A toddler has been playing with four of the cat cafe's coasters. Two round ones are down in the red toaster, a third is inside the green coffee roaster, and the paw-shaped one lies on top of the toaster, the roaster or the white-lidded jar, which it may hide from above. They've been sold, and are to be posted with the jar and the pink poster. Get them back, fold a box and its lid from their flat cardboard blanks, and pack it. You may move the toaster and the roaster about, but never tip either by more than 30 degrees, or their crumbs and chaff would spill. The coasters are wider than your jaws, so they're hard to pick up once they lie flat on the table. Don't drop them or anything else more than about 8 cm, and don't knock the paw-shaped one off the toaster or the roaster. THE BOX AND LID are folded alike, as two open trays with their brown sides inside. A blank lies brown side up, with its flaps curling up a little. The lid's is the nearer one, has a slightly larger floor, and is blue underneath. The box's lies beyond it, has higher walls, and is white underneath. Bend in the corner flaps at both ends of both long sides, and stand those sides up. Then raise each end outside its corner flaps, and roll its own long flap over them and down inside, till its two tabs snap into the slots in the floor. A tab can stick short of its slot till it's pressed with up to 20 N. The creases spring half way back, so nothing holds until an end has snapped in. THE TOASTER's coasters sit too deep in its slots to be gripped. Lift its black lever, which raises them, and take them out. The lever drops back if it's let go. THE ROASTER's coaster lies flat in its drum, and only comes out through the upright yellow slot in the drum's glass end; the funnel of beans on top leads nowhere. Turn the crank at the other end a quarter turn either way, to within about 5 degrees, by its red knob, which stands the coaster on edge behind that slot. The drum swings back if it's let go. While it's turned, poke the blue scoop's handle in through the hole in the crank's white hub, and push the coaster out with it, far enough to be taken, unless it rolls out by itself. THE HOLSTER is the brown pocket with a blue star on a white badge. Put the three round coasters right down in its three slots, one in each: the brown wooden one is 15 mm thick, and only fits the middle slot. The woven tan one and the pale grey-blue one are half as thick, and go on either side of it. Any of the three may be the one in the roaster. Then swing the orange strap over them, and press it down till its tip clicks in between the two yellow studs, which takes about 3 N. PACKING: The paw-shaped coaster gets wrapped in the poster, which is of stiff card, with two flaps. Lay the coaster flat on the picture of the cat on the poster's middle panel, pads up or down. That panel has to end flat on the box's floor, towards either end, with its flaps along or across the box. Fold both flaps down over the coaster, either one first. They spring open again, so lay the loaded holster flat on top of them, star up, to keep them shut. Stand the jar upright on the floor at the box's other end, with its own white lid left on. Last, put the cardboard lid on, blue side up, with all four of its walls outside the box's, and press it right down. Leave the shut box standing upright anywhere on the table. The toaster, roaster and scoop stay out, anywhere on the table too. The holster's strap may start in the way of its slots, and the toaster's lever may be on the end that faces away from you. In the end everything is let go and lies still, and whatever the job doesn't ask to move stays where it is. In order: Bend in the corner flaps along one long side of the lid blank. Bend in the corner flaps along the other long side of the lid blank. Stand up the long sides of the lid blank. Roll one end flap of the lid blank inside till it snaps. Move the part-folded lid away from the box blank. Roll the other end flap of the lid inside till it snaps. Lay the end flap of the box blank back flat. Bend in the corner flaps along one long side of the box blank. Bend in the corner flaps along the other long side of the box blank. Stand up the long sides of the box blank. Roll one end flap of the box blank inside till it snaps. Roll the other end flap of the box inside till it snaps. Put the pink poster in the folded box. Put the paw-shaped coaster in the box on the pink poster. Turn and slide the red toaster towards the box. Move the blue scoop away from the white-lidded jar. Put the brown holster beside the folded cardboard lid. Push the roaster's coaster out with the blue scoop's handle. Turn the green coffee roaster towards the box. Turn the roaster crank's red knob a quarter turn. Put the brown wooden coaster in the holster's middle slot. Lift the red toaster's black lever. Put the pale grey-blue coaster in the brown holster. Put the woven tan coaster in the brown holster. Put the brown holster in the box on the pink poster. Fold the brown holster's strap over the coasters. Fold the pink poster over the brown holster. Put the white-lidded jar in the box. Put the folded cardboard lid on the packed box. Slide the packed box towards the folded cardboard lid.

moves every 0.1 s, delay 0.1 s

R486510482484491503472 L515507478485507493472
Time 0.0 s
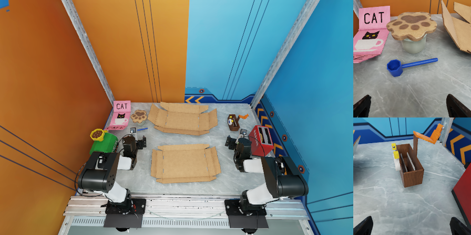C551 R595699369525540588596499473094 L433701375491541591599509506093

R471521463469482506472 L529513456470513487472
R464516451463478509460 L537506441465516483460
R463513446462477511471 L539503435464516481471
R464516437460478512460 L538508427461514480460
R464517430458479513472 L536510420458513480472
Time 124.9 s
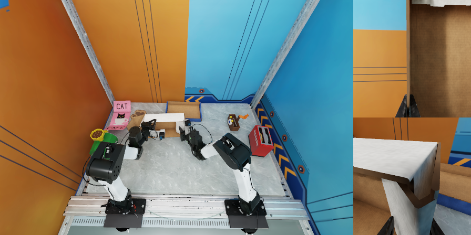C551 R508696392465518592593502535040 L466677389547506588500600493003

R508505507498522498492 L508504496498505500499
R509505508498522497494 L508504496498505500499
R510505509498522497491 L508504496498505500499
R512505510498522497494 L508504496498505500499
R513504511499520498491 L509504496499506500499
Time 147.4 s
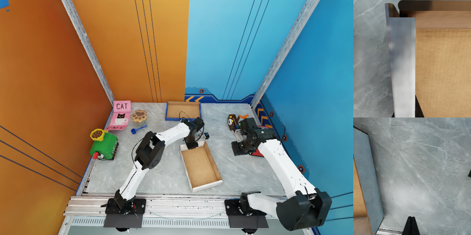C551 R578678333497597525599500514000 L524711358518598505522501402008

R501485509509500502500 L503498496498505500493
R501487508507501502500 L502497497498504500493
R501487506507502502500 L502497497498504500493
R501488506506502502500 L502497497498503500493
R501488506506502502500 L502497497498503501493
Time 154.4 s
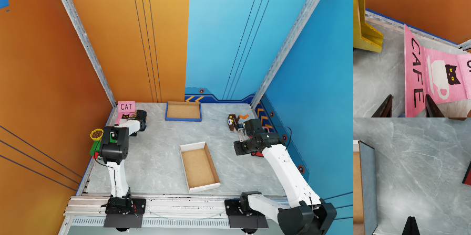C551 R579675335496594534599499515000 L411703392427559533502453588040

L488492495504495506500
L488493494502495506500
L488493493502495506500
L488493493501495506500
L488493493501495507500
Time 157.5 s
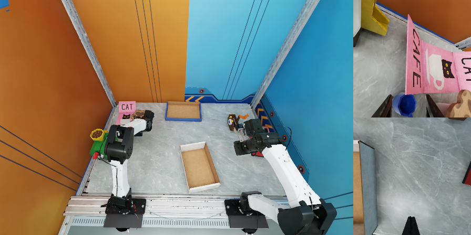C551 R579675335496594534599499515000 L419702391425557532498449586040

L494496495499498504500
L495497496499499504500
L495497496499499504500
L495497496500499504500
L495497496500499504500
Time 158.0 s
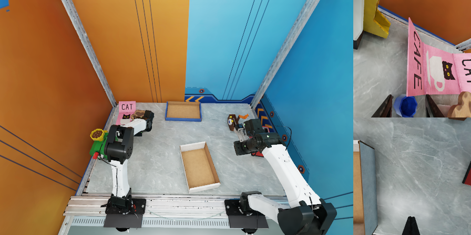C551 R579675335496594534599499515000 L419702390424557531498450586040

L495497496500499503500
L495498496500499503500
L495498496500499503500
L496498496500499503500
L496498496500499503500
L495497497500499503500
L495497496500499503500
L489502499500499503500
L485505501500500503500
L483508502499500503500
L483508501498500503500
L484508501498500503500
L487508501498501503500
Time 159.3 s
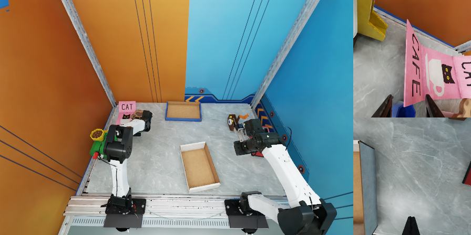C551 R579675335496594534599499515000 L416703392423556532498448586040

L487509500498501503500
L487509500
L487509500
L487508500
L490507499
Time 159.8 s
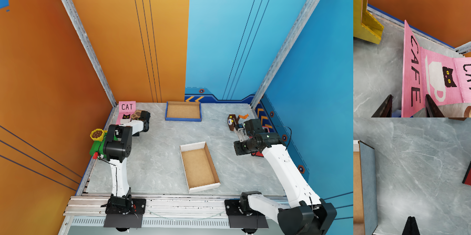C551 R579675335496594534599499515000 L413705393423555532499448586040

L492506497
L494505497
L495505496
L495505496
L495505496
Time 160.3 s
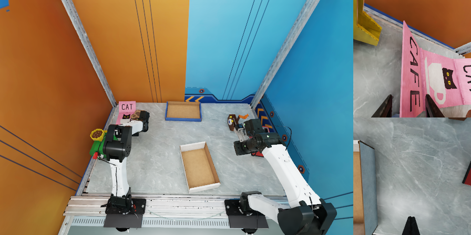C551 R579675335496594534599499515000 L412705394423554533500448585040

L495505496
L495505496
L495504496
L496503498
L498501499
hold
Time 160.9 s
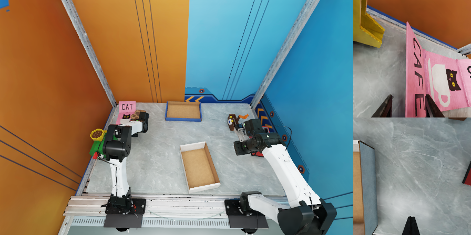C551 R579675335496594534599499515000 L411706393422554532500450586040

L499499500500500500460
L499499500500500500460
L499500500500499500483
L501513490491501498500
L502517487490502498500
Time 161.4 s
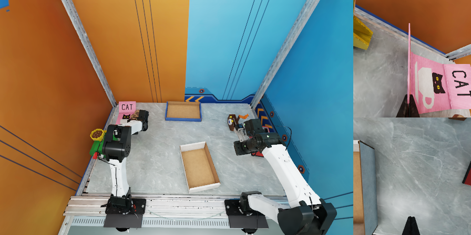C551 R579675335496594534599499515000 L410702396421550536499441581001

L502517487490502498500
L501517487490502498500
L502517487489502498500
L502517488489502498500
L502517487489502498500
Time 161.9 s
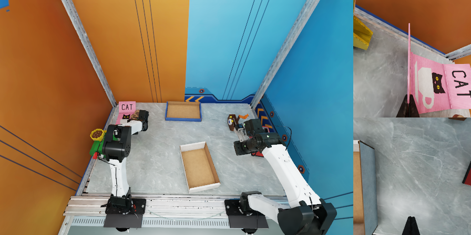C551 R579675335496594534599499515000 L410702396421549536499441581001

L502517487489502498500
L502517487489502498500
L502517487489502497500
L502517487489502497500
L502517488489502498500
L502516487489502498500
L502516487489502498500
L502517488489502498500
L502517488489502498500
L502516488489502498500
L494496491490501499500
L486475494491501500500
L481462496491501500500
L478451498493501500500
L481439501
L485429504
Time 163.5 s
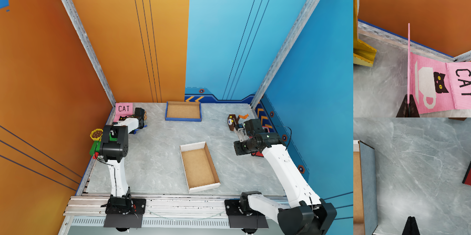C551 R579675335496594534599499515000 L404698394420553529499452588001

L491418502503501501500
L495412499503500501500
L500411497502500501500
L503413493501501501500
L508414490499502501500
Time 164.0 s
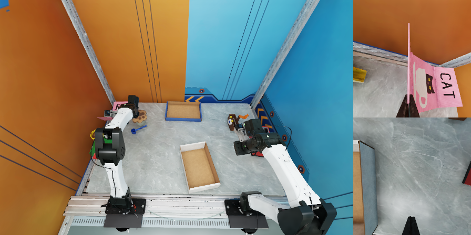C551 R579675335496594534599499515000 L401674397421554529500453588001

L513413488499504500500
L521405486503507500500
L529404484506510499500
L549435482506516499500
L564463481506520499500
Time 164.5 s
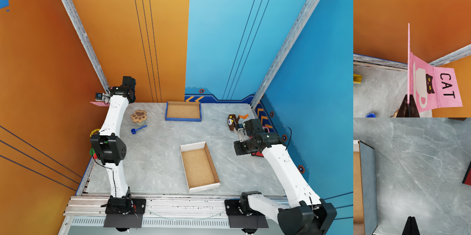C551 R579675335496594534599499515000 L407640396423552538506447585001

L575488472503524499500
L577485470507525497500
L573477465512524496500
L569472462514523495500
L566475459513523495500
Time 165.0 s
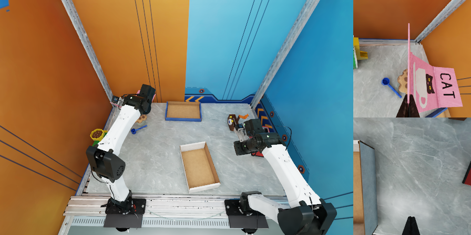C551 R579675335496594534599499515000 L437641382440555558534452581001

L564479457512523495500
L561484454510523495500
L559485451510523494500
L556485449510523493500
L554485448510523492500
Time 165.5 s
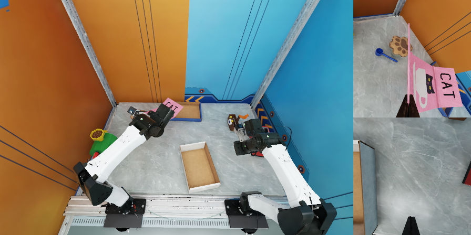C551 R579675335496594534599499515000 L465641362466555577561450562001

L553484447511523490500
L553484447511523489500
L551490446510524488500
L550494446509524487500
L540508453508520487500
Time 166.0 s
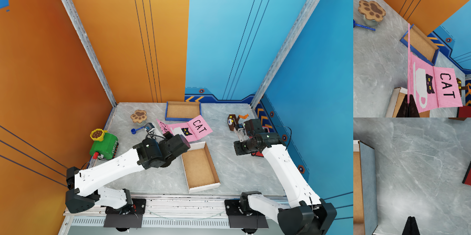C551 R579675335496594534599499515000 L489643337502553585579447531001

L533517461507517487500
L518525476503510491500
L511526486501505493500
L507508495501501492500
L506496497501500490500
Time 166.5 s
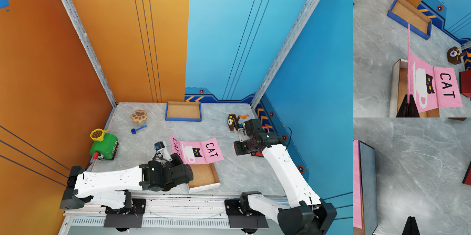C551 R579675335496594534599499515000 L497660322518554582586450514001

L507485498502500488500
L506485499502500489500
L505485498502500489500
L504486498502500490500
L504486498502500490500
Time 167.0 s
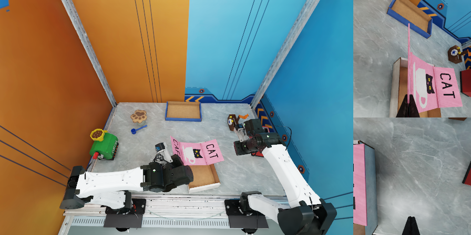C551 R579675335496594534599499515000 L498661322519554582585449513001

L503485498502499491500
L503485499502499491500
L503485499502499491500
L503485499502499491500
L503485499502499491500
L503485499502499491500
L502485500502499491500
L501486501502499493500
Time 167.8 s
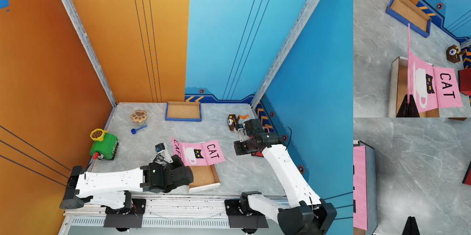C551 R579675335496594534599499515000 L498660322521553582584447513001

L501490501501499495500
L501493501501499497500
L501494501
L501494501
L501494501
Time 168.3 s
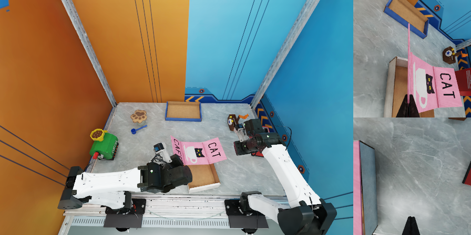C551 R579675335496594534599499515000 L498659322523552582582444514001

L501494501
L501493501
L501494501
L501494501
L501494501
L501494501
L501494501
L509502503500500506500
L517510505498501514500
L522521507497501522500
L519531507496502528500
L513535505495502530500
L509535504494502531500
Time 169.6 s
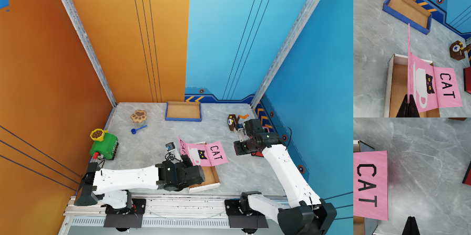C551 R579675335496594534599499515000 L507664323514557581590458513001

L507538506496501529500
L505542507498500528500
L500546506499500524500
L497543506499500518500
L495529505500500512500
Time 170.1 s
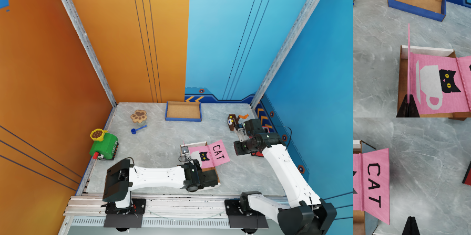C551 R579675335496594534599499515000 L513679324498561579598485513001

L493528505500500510500
L492530505500500509500
L492533505500500510500
L491527505500500509500
L490523505500500509500
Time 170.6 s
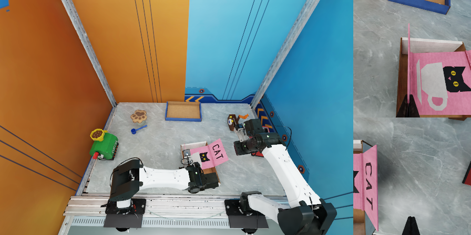C551 R579675335496594534599499515000 L514687324497561579598488513001

L488521505500499509500
L487521505500499509500
L487522505500499510500
L486520505500500510500
L486519503499500509500
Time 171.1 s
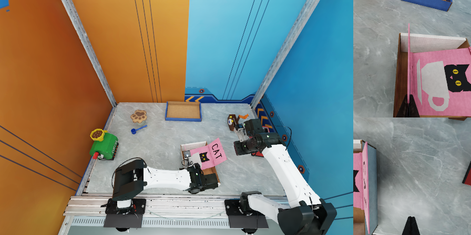C551 R579675335496594534599499515000 L515691325497561579598488513001

L486519501497500509500
L487519500496500508500
L487518500496500509500
L486518500496500509500
L487517500496500509500
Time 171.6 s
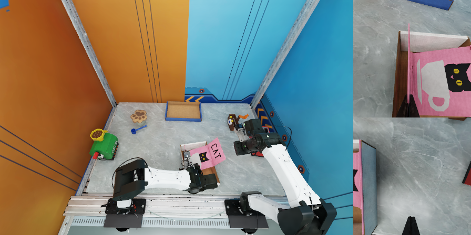C551 R579675335496594534599499515000 L515692325497561579598488513001

L487517499496500509500
L487517499496500509500
L487517499496500509500
L487517499496500509500
L487517499496500509500
L488515499497500508500
L492509500498500505500
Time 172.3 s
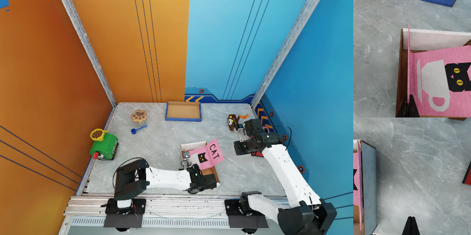C551 R579675335496594534599499515000 L513695325494562578599492514001

L496503500499500503500
hold
hold
hold
hold
hold
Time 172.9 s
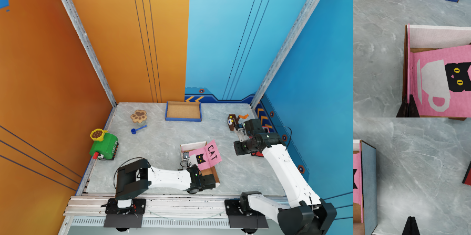C551 R579675335496594534599499515000 L512697325492563578599495514001

hold
hold
hold
L501499500500500500530
L501499500500500499530
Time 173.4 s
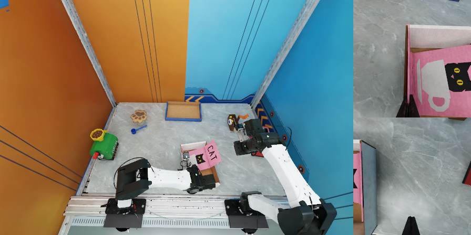C551 R579675335496594534599499515000 L511697325492563578599496514006

L501498500500500499520
L502498500
L502498500
L502498500
L502480500
L501461500
L496445514499504503500
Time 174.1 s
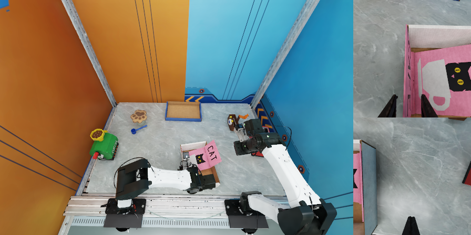C551 R579675335496594534599499515000 L511695325491563577599497514030

L488436527498508507500
R473504503 L475448546498514514500
R447507506501501499500 L469463556498520519500
R426510506 L467481559500524523500
R425509508505506500500 L469492560502527525500
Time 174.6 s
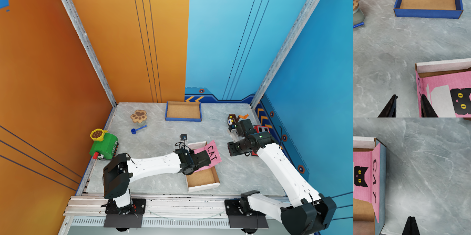C551 R568677334494595531598500521000 L503678341489564576599511506030

R430511509509511502500 L472502558505528525505
R431515508512512504500 L475505558508527523505
R444528508511512504500 L474508557511526523500
R456541508510511504500 L475506557514525522500
R477551509508510503500 L472502557517523523500
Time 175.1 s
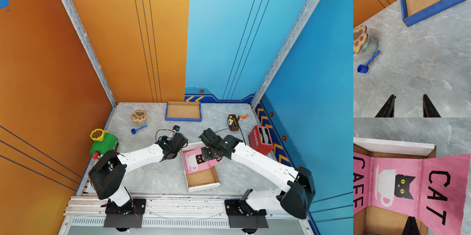C551 R539685333493593535598499521000 L483689362484561578586547481035

R489553510507508502500 L471498557520521524500
R493546513507505503500 L467496556521519528500
R491541513507503503500 L463497554521517532500
R489535512507502503500 L457492549521514536500
R489531511506502503500 L454485546523512538500
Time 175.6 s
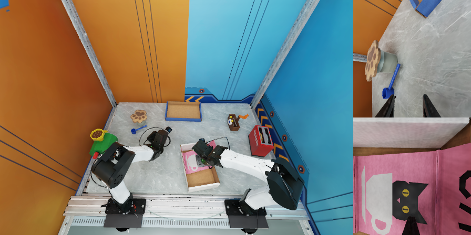C551 R536706334496593537599499515000 L461701380479547585556578471035

R490529509505501502500 L450479541523509543500
R491529508505501501500 L447475536523506546500
R494521505504501501500 L467467525522505533500
R497512504504501500500 L488460515520505519500
R498483503504501501500 L507453510519506507500
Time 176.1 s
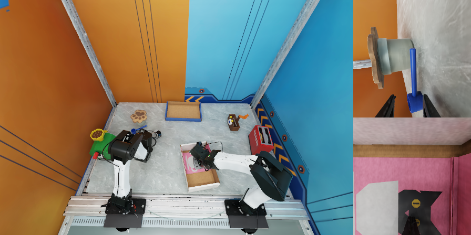C551 R533716336494592539599500514000 L437710392465526590508597475035

R500462499503501499500 L512460507517506501500
R500441498 L511469504513505499500
R499427499503501500500 L510474503512504498500
R504433496502501498500 L510477502511504497500
R511446491499501494500 L509477502510503497500
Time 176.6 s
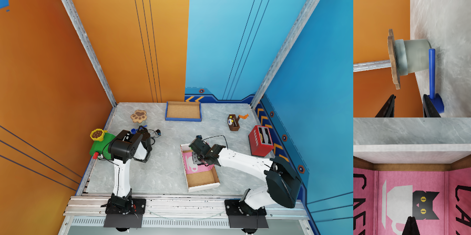C551 R529697338489590543599505515000 L437704394466517592501598482035

R513467489497501492500 L509479502510503496500
R513480490498501493500 L509479502510503496500
R512491492499501494500 L509479502510503496500
R509496494500501496500 L509479502510503496500
R505494498501501498500 L509479502510503496500
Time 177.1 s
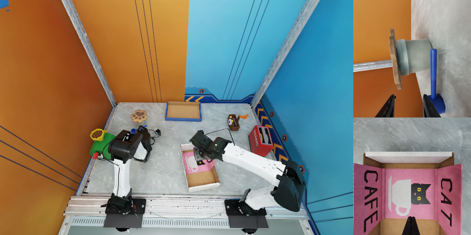C551 R531686336493591540599502515000 L437704394466517592500598482035

R502493500503501499500 L509479502510503496500
R501492501503501499500 L508481501509503497500
R501493501503501500500 L505483501508502497500
R501493502503501500500 L502487500506501497500
R501493502503501500500 L501490500504501498500
